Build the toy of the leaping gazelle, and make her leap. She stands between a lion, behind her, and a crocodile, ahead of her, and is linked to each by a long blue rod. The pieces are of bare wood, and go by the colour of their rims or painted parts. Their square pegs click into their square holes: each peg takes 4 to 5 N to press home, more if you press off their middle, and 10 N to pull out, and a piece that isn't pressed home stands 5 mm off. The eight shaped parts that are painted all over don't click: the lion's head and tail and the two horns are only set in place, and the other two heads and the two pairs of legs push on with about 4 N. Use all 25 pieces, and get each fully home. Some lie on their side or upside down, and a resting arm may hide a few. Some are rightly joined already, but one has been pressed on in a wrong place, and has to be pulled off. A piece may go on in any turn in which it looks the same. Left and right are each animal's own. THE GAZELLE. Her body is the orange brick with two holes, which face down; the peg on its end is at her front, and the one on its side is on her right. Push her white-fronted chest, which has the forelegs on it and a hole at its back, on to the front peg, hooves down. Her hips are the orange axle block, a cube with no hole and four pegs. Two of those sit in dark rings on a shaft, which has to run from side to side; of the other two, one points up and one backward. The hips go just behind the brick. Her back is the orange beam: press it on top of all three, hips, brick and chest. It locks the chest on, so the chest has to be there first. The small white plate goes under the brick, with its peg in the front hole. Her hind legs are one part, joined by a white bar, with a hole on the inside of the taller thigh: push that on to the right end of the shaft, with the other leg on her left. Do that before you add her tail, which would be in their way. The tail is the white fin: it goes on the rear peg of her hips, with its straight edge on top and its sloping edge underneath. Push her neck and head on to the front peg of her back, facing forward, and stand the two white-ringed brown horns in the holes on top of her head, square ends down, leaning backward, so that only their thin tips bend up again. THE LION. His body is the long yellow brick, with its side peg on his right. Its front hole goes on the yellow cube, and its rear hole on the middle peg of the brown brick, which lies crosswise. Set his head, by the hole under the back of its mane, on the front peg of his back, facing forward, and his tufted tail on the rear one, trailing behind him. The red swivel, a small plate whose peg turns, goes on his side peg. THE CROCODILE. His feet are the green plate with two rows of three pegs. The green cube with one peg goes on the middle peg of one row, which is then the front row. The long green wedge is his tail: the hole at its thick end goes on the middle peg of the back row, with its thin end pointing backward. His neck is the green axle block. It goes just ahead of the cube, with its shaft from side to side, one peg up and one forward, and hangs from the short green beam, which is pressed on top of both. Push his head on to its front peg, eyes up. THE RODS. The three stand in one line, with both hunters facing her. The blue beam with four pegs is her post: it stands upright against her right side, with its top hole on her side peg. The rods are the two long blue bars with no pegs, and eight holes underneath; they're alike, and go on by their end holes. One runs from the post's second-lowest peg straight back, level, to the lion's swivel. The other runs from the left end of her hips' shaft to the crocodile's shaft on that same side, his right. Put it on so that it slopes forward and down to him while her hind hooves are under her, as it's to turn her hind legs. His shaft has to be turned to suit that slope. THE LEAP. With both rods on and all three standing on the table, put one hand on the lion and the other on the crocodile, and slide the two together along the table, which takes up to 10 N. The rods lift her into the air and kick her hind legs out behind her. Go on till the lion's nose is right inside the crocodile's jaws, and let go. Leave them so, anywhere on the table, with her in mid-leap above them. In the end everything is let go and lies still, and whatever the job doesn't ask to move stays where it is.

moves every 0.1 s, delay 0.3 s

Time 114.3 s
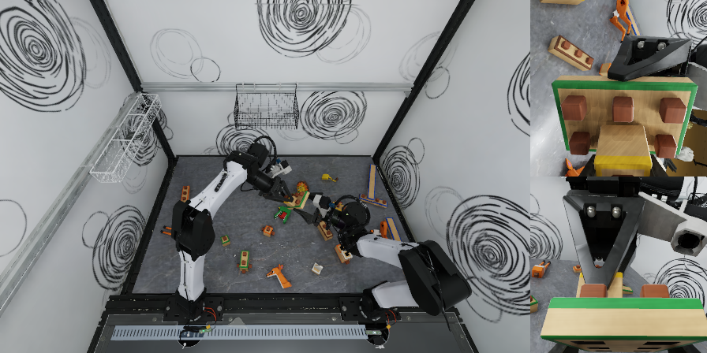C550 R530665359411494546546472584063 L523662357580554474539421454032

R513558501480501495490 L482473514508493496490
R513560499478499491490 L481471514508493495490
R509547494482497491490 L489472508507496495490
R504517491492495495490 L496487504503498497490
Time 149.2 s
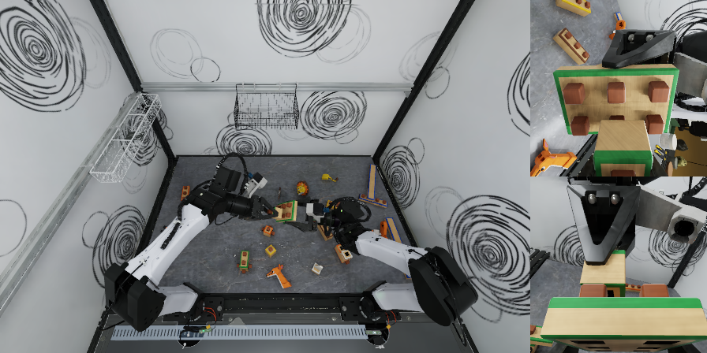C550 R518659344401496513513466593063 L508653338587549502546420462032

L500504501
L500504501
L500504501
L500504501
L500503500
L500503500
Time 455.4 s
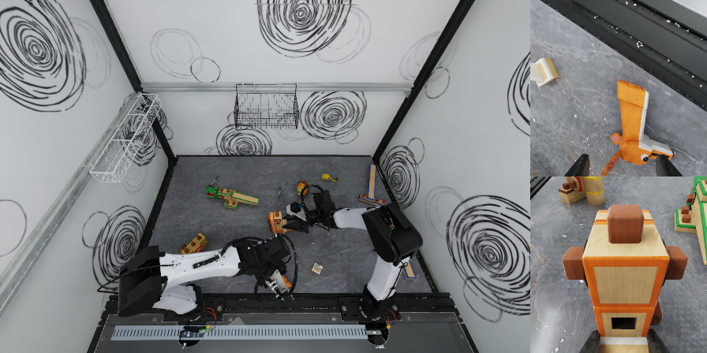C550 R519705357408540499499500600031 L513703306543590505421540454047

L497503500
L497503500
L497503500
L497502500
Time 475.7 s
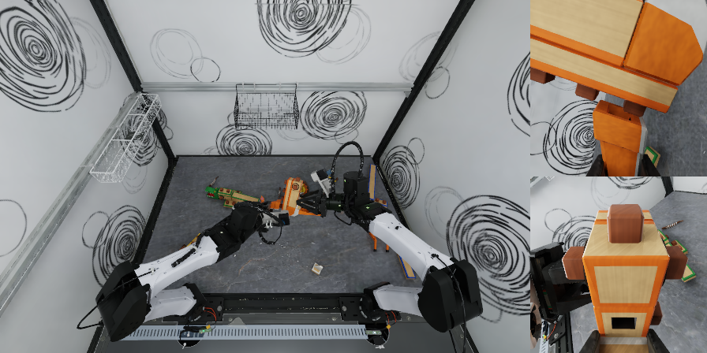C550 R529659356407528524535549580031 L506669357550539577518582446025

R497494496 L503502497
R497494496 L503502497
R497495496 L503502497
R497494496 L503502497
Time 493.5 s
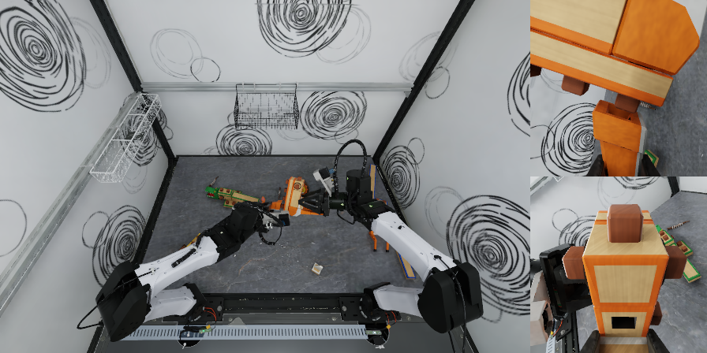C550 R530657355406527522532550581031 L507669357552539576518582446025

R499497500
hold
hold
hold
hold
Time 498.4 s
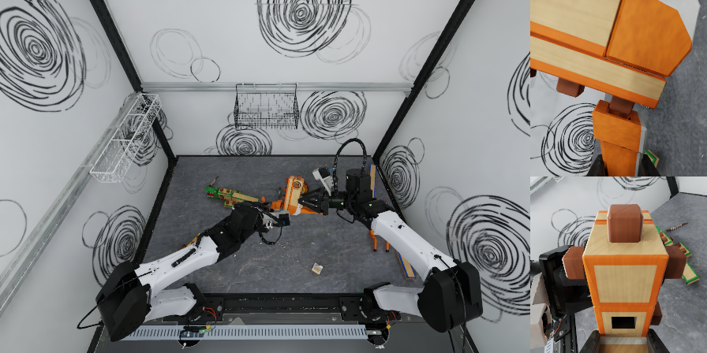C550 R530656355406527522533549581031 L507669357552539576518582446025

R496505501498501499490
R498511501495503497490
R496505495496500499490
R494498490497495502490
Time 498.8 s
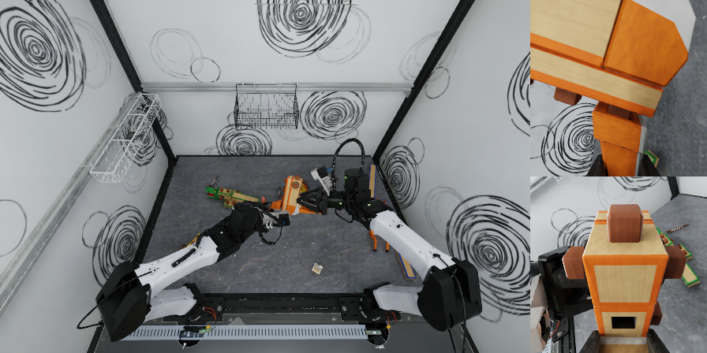C550 R529656355406527522533547582031 L507669357552539576518582446025

R496491494502497503490
R497485500506498503490
R499489503506500502490
R501494506505502501490
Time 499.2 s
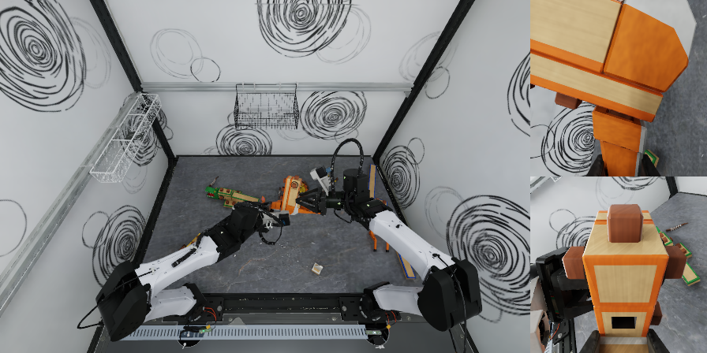C550 R528656356406527523534549581031 L507669357552539576518582446025

R502497508504503499490
R503499509503505499490 L500502499
R502500508503504499490 L500502498
R500500504502502499490 L500502498
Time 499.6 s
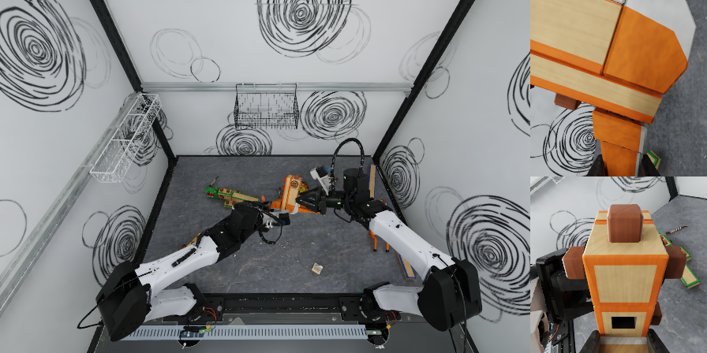C550 R528656356406526523533548581031 L507669357552538577519582446025

R499500501501501499490 L500502499
R499500499500500500490 L499502499
R499500498500499500490 L499502499
L500502499
L500502499
L500502499
L499502499
L499502499
L499502499
L500502499
L500502499
L499502499
L499502499
L499502499
L500502499
L500502499
L500502499
L500502499
L499502499
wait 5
R496499501502498500490 L508498495500505499490
R492498503505497500490 L515494490501509497490
R490495504506497500490 L523491485501514495490
R489492504507497500490 L531487480501518493490
R491490506507497501490 L538484474502523491490
R491489508509496503490 L546480468502528490490
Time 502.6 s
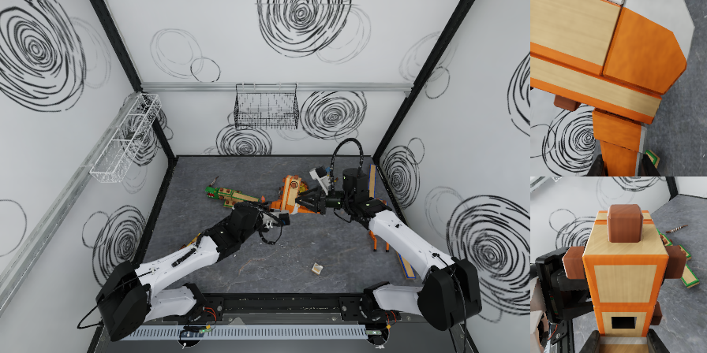C550 R527656356406527522533546582031 L507669357552539576518582446025

R492490507509497504490 L545481468502528490490
R493491506509498505490 L545481468502528490490
R493491504509499505490 L545481468502527490490
R492491502509500506490 L545481468502527490490
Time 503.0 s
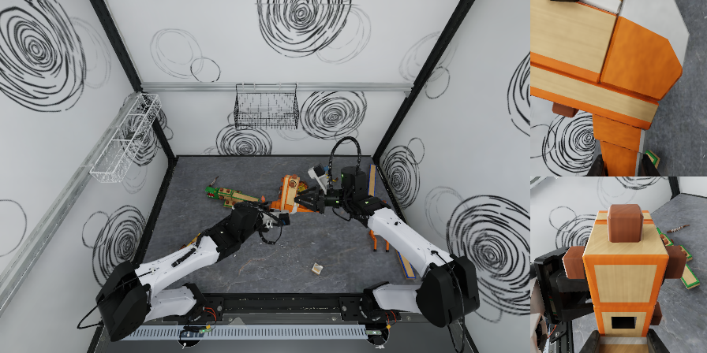C550 R527656356406528521532546583031 L507669357552538576519582446025

R491490502509500505490 L545481468502528490490
R491488502508500503490 L545481468502528490490
R491488504508499502490 L545481468501527490490
R492488506508498501490 L545481468501527490490
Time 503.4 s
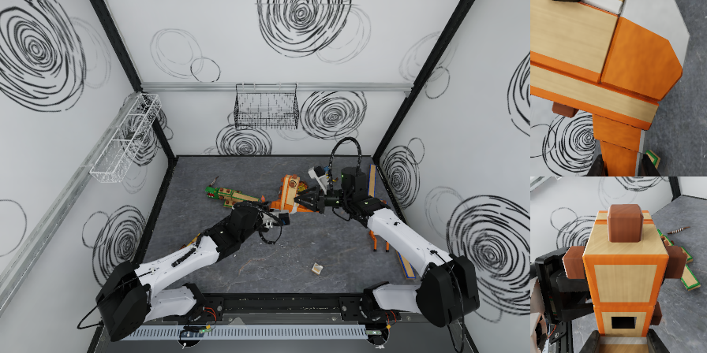C550 R527656356406527521532546583031 L507669357552538576519582446025

R492489506508498501490 L545481468501528490490
R492490507508497502490 L545481468501527490490
R493492506508498504490 L545482468501527490490
R494492505508499505490 L545482468501527490490
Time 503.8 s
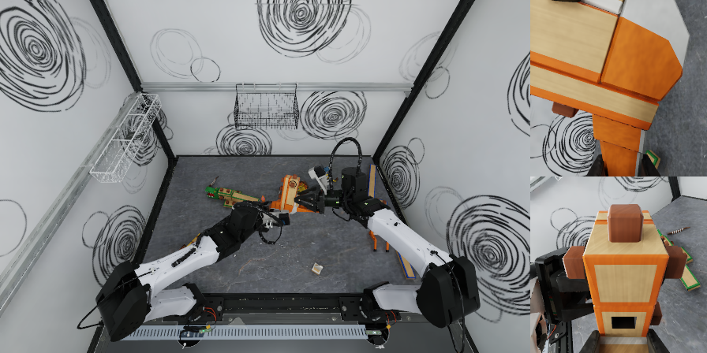C550 R527655356406527521532546583031 L507669357552538576519582446025

R495495503506499503490 L531488478501519494490
R497498501503500501490 L517494489501510497490
R499500500501500501490 L507497495501505499490
R500502499500500500490 L498501500500500501490
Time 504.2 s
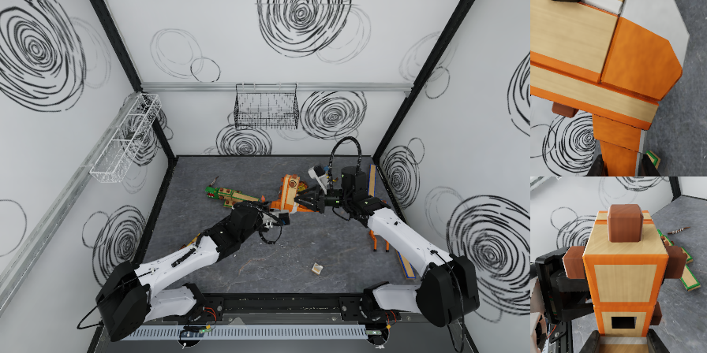C550 R527655356406527521532546583031 L507669357552538576519582446025

R500502499
R500502499
R500502499
R500502499
R500502499
R500502499
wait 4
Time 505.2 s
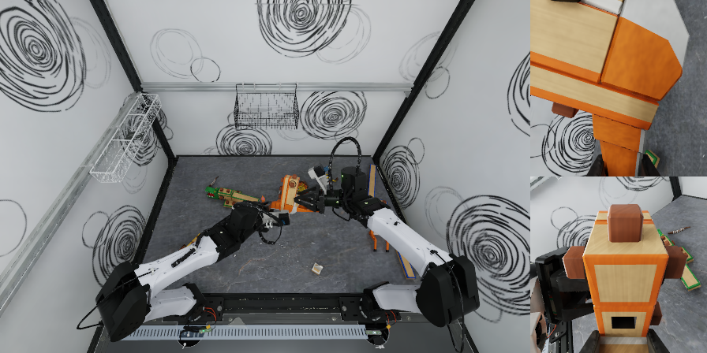C550 R527656356406527521532546583031 L507669357552539576519582446025

hold
L500499500501500500534
L500499500501500500534
L500499500501499499522
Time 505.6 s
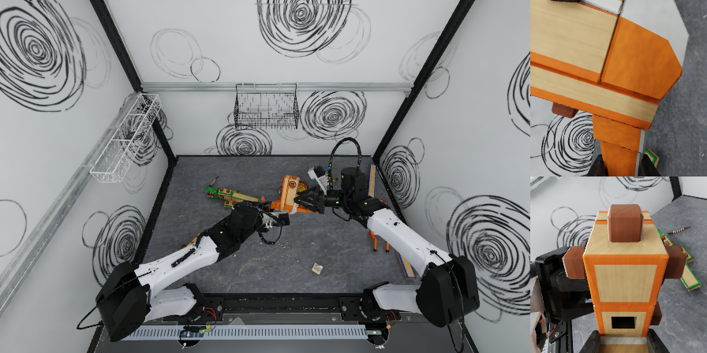C550 R527656356406527521532546583031 L507669357552539576518582446025

hold
hold
hold
L495500495499498500500
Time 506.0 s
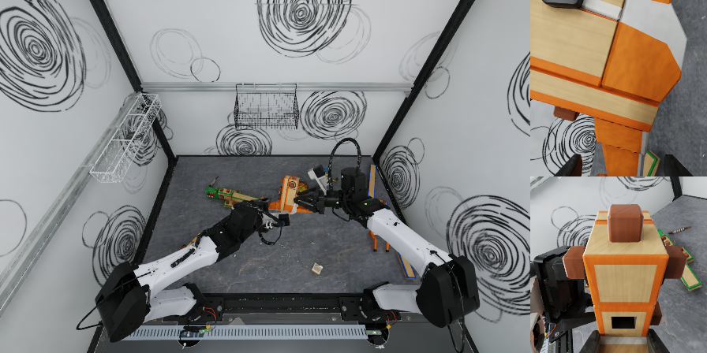C550 R527656356406527521531545583031 L507669356553539576517582446057

L491501488498498501500
R501501500497501500490 L487494484501496500500
R501502500495502500490 L485491484503493499500
R503506501480506501490 L492487486509488496500
R504510502465510502490 L500484487514484493500
R505514502451514503490 L509491481515484490500
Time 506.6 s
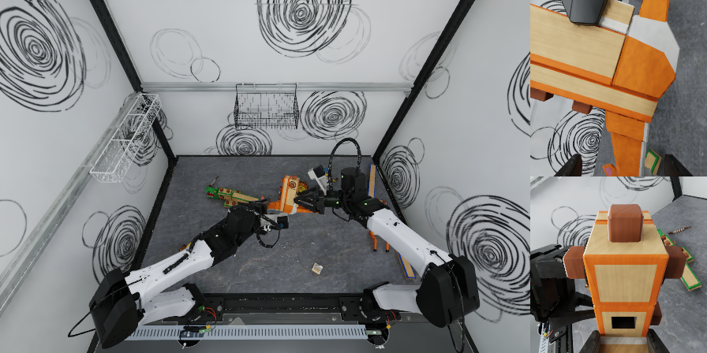C550 R527656356406527521531546583031 L506665353554535576519583448057

R505516503443516503490 L512494478516484488500
R506517505439518503490 L513500482512488489500
R506517506438519503490 L513505488508491492500
R506514506439520503490 L507503502504493494500
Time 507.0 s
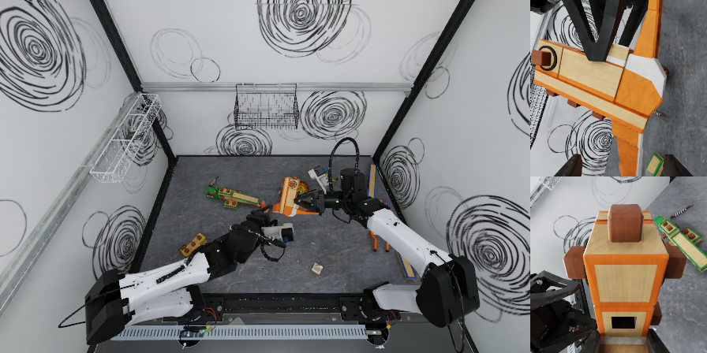C550 R527658355407529520535568565031 L509662343552523582525588460057

R505513504441519502490 L503502512502493496500
R504509505452516502490 L498502512501494497506
R503508506461513501490 L496502510500495499506
R502505505474509501490 L495500508500495499500
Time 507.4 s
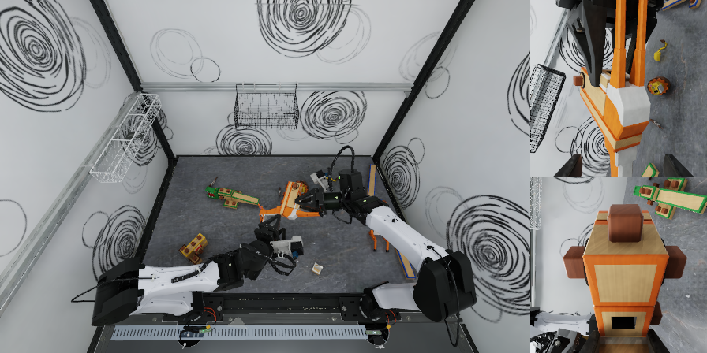C550 R529663356408536518538592512031 L515665338551514585530589467057

R501502505484506501490 L495500507500495499500
R501500504491503501490 L496500506500496499500
R501500504494502500490 L496500506500496499500
R501500504496501500490 L496500506500496499500
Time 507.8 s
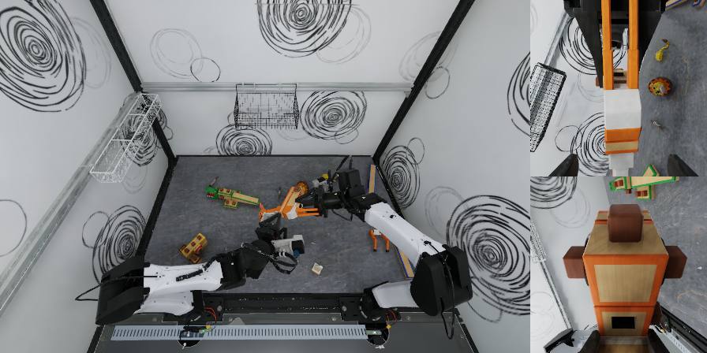C550 R529665356410540516535590475031 L516665339550514586531589467062

R501499505496501500490 L496500506500496499500
R501499505497501500490 L496500506500496499500
R501499505497501500490 L496500506500496499500
R501499505497501500490 L497500505500496499500
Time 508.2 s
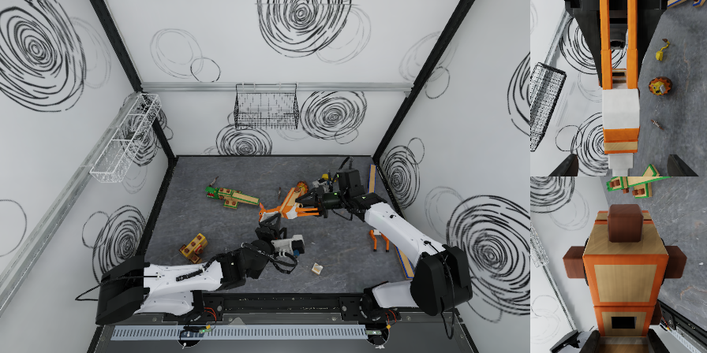C550 R529665356410540516535590472031 L515665339550514586531589467062

R501499505497501500490 L498500504
R501499505497501500490 L499500502
R501499505497501500490 L500498502
R501499505497501500490
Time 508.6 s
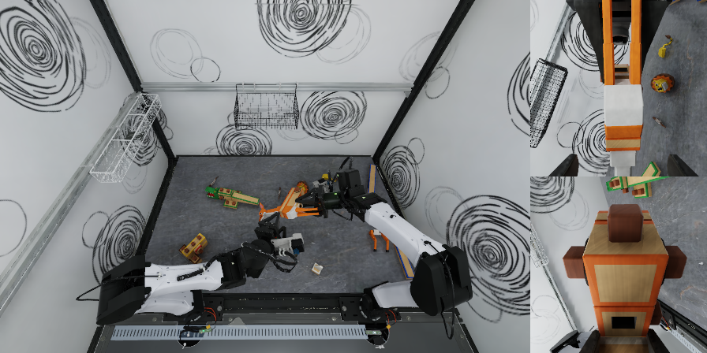C550 R529665356410540516535590472031 L515666340547514587532589468062

R500500504
R500501503
R500501503
R500501503
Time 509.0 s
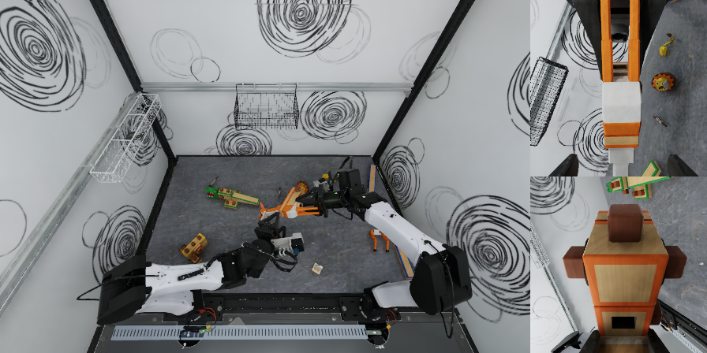C550 R530665357410540516535589472031 L514666340547514587532589469062

R500500503
R500500503 L501498500
R500500502 L501498500
L500498500
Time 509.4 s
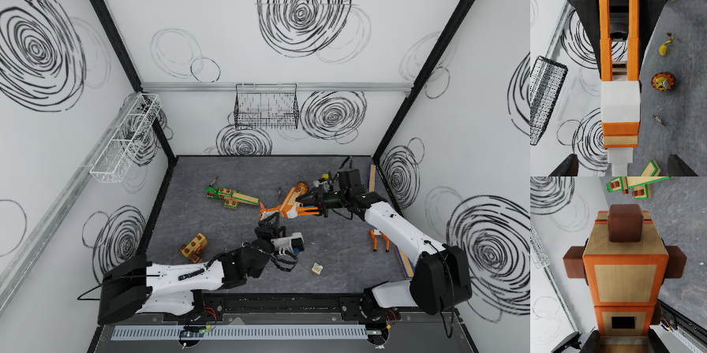C550 R530665357410540516535589471031 L514666340547514587533589468062

L500498500
L501498500
L501498500
L501498500
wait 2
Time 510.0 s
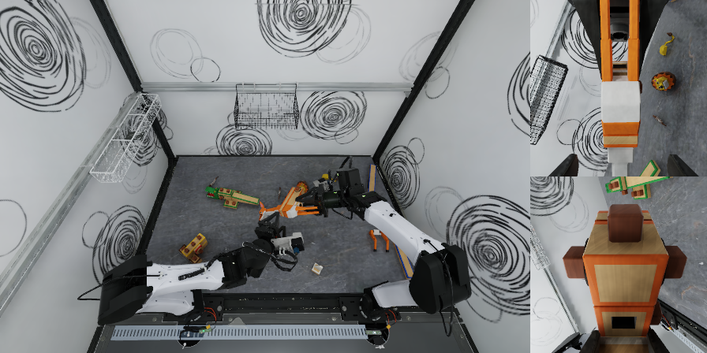C550 R530665357410540516535589470031 L514666340546514588533589469062

hold
hold
hold
hold
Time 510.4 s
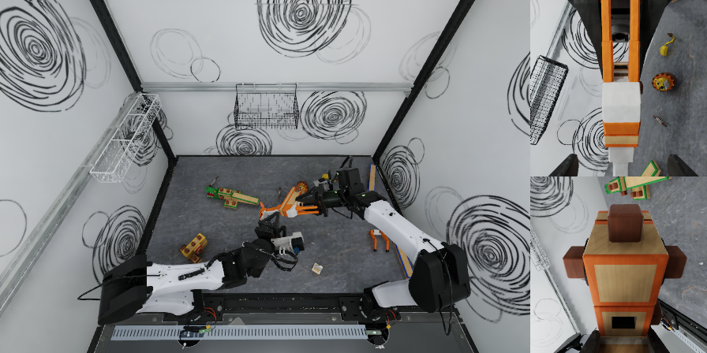C550 R530665357410541516535589469031 L515665341546514588533589469062

L502501504
L505501508
L508501513501500500500
L511501515
L512500516
L512499516
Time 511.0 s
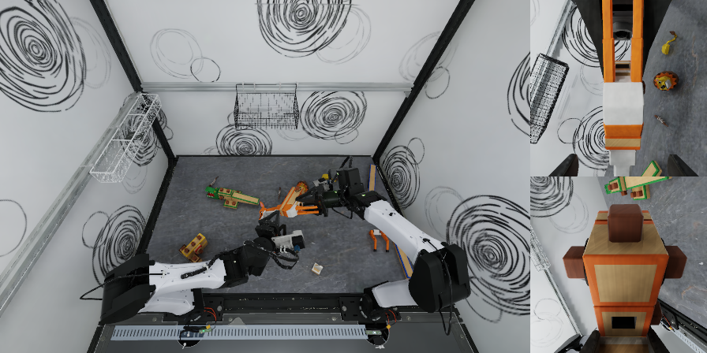C550 R530665357410541516535589469031 L515666343544514589534589469062

L510498510502503500500
L510498508502503500500
L509499507501503500500
L509500508501503501500
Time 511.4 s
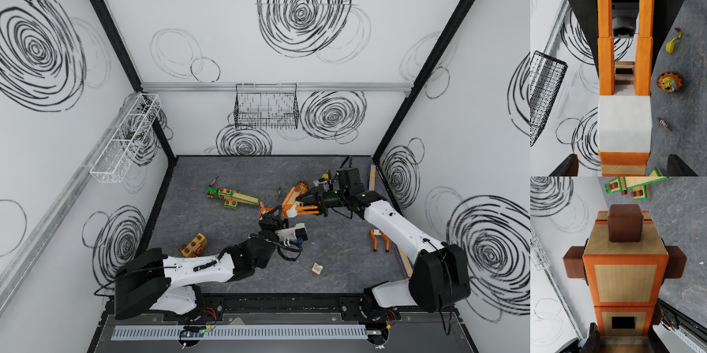C550 R530665357410540516534589469031 L518667349543513589535589470062

L508500507501503501500
L508501505501503501500
L507501505501503501500
L507501506501503501500
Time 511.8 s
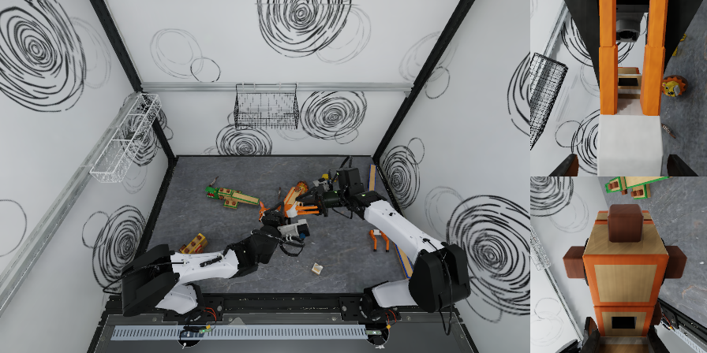C550 R530665357410540516534589469031 L519667352543512589536589470062

L506500505501503501500
L505500502501503502500
L505500499501503502500
L504501499500503502500
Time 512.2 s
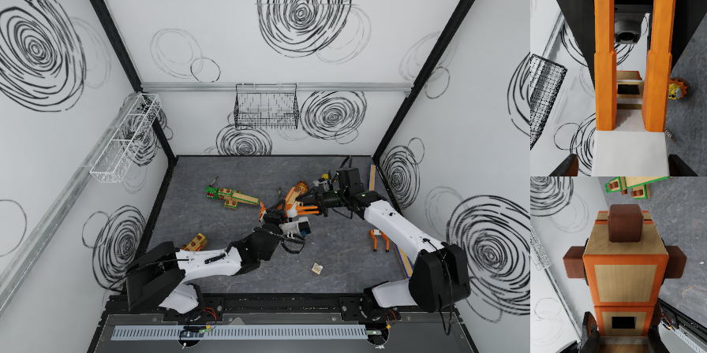C550 R530665357410540516534589469031 L521667354543512589536588471062

L504501499500503502500
L503502499500503502500
L503502498500502502500
L503503498
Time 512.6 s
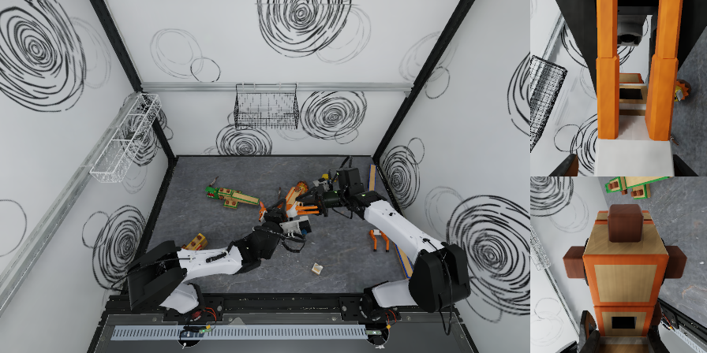C550 R530665357410540516534589469031 L521666355544512589536588471062

L503503498
L503503498500502502500
L503503498500502502500
L503503498500503502500
L503503498500503502500
L503503498500502502500
L503503498
L502503498
L503503498500502502500
L503503498500502502500
L503503498500502502500
L503503498500502502500
L503503498500502502500
L503503498500502502500
L503502498500502502500
L502502498
L502502498
L502501498
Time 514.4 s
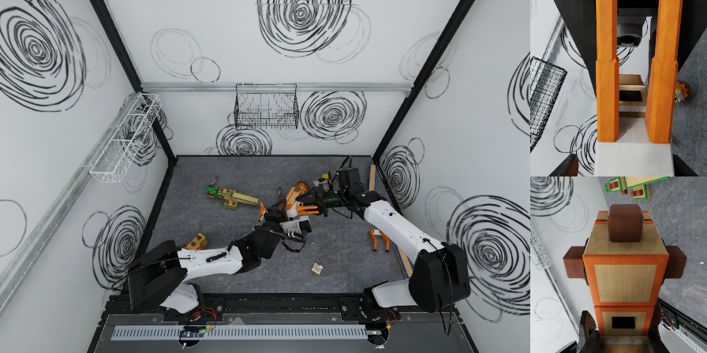C550 R530665357410540515534589469031 L521667355544512589536589470062

L501502498500501501460
L502502498500501501460
L502501498500501501474
L501500499500501500487
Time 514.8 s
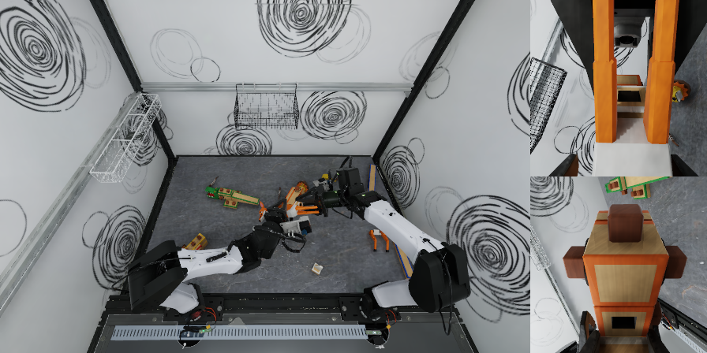C550 R530665357410540515534589469031 L521667355544512589535589471045

L501500499500501500487
L501500499500501500487
hold
hold
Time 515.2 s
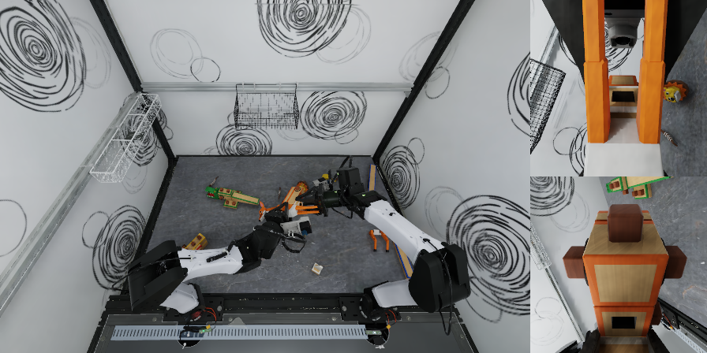C550 R530665357410540515534589470031 L522667354545512588534589470032

hold
hold
R500501500500500500534
R500501500500500500534
R500501500500500500522
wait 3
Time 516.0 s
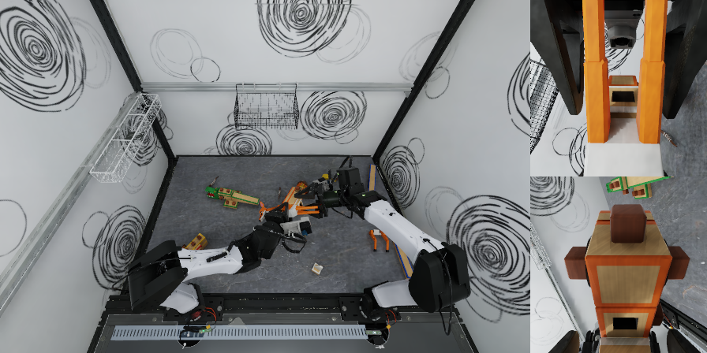C550 R529665357410540515534589470063 L522667354546512588534589470032

R508500496499499499500
R516498491499497499500
R527496494503499497500
R533494496508500496500
R543499503517503492500
R550504509524505489500
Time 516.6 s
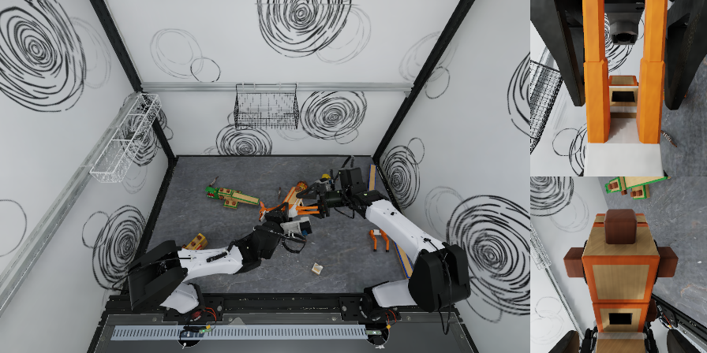C550 R532665357410540515534589469063 L522667354546513588534589470032

R557514510528507484500
R562525509528508479500
R564533504525509475500
R565534502524509472500
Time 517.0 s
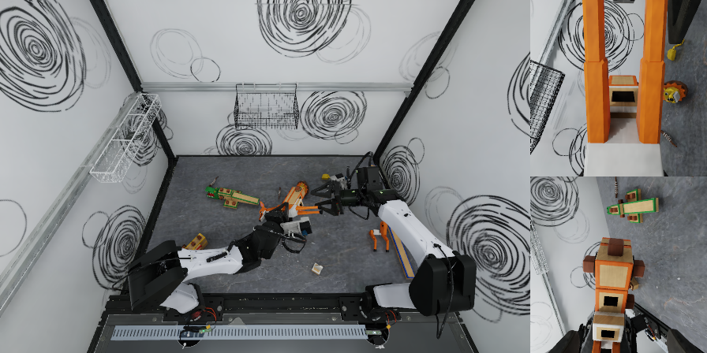C550 R549663362415542531540591485063 L522667354546513588534589470032

R566535497522508469518
R566535494521507468518
R566536489518506466509
R565537485515505464500
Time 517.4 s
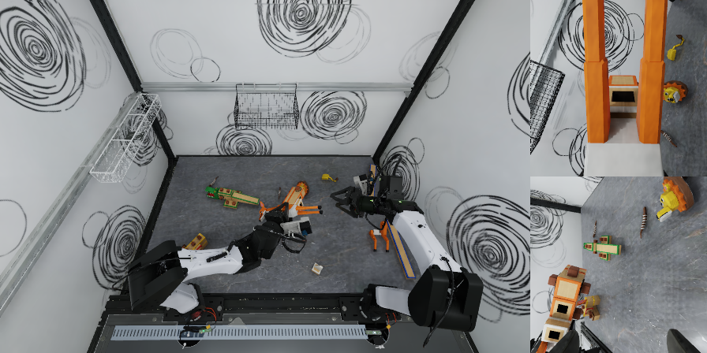C550 R570672363431551552559581499071 L522667354546513588534589470032

R563536480513504463500
R562535476510504462500
R560536471506503461500
R559536468503502461500
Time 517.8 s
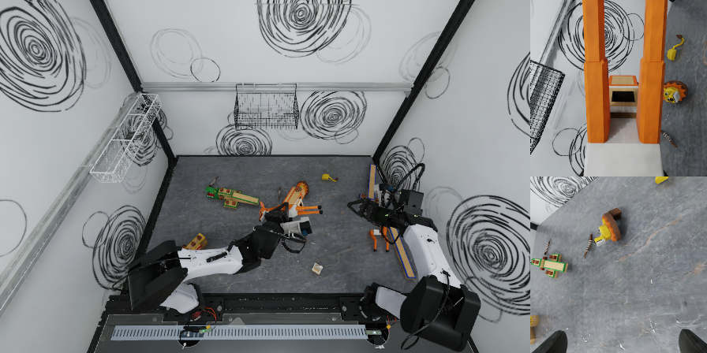C550 R589680360451558565579562504080 L522667354546513588534589470032

R556536464499501462500
R552537461497502463500
R542533468495502470500
R534530476495503476500
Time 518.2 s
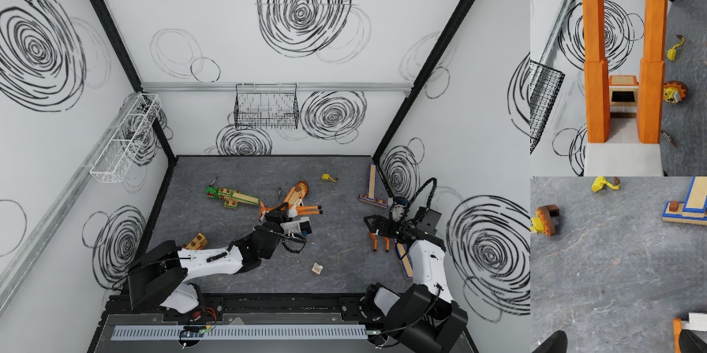C550 R610691349482567572597526499080 L522667354546513588534589470032

R518527489495501486500
R505527495495500494500
R500520498496500498500
R499514498496501499500
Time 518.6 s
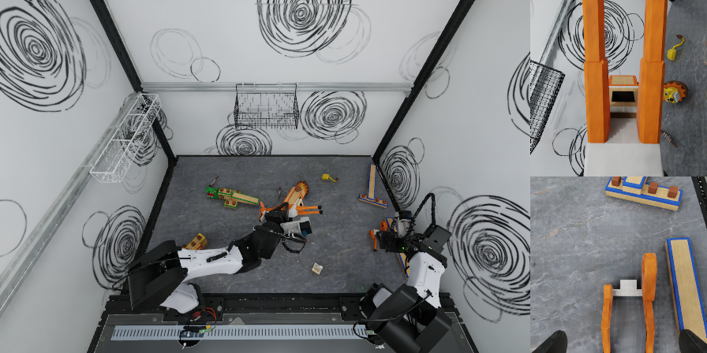C550 R621699341502571570600502495080 L522667354546513588534589470032

R499508497497501499500
R499508496497501499500
R498508495497501500500
R498508495497501500500
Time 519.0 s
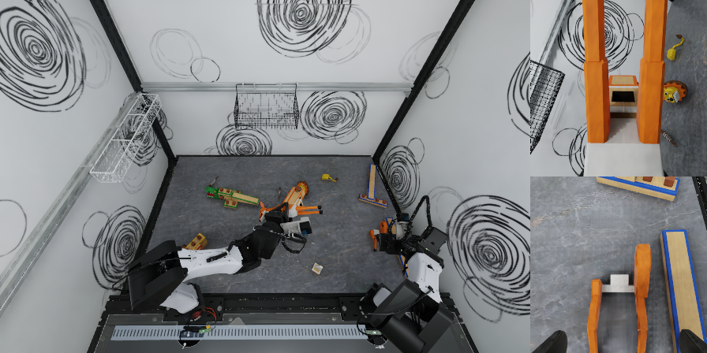C550 R622702342502572569600500496080 L522667354546513588534589470032

R498509495497501500500
R497509494497501500500
R497509494497501500500
R497509494496501501500
R497509494497501500500
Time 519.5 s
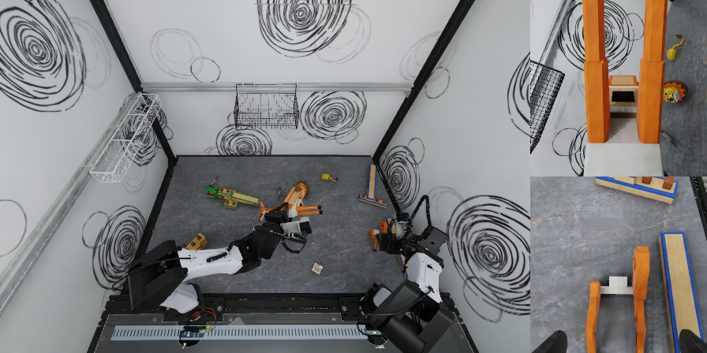C550 R622702342503572569600499496080 L522667354546513588534589470032

R497508494497501500500
R497509494497501500500
R497508494497501500500
R497508494496501501500
R497508494496501501500
R497508494497501500500
R497508494497501500500
R497508494496501501500
R497508494496501501500
R497508494497501501500
R497508494497501501500
R497508494497501501500
R497508495497501501500
R497508495497501501500
R498508495497501500500
R498507495497501500500
R498510501496501500500
R498513507496501500500
R498522513495501500500
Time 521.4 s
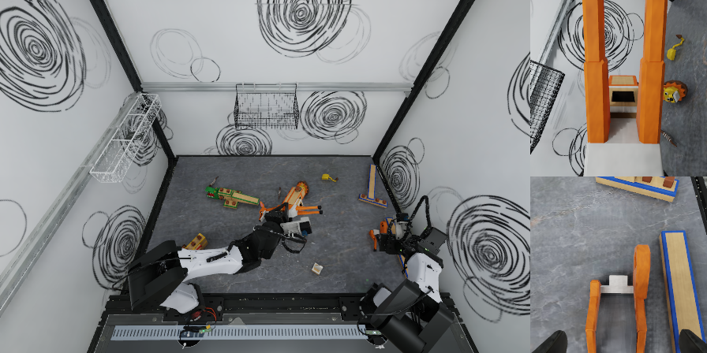C550 R622703342503572569600500496080 L522667354546513588534589470032

R500526515495503500500
R502521511497503500500
R504517510499504499500
R505514511500504498500
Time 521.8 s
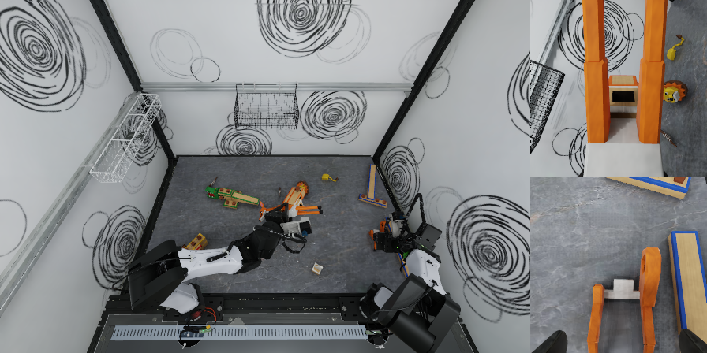C550 R620708345501575566600501499080 L522667354546513588534589470032

R503515511500503499500
R502515509499503499500
R503512507500503499500
R502510505
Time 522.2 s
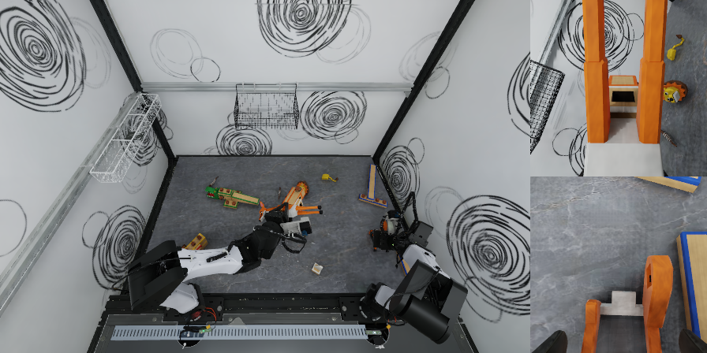C550 R621713349501576565600501498080 L522667354546513588534589470032

R501511504
R500511504
R499512504
R500510502
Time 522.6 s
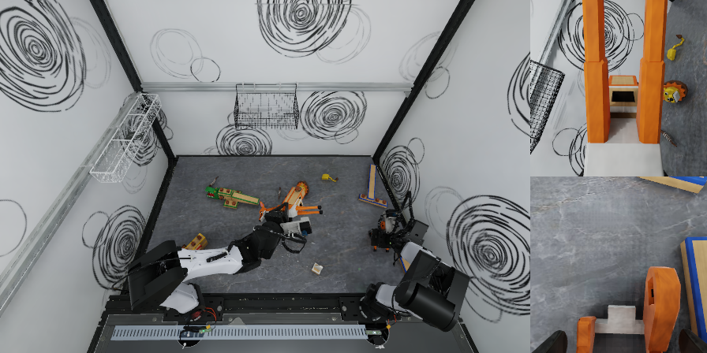C550 R622715352502575566600500497080 L522667354546513588534589470032

R500507499
R500505498
R499505497
R499506496498502500500
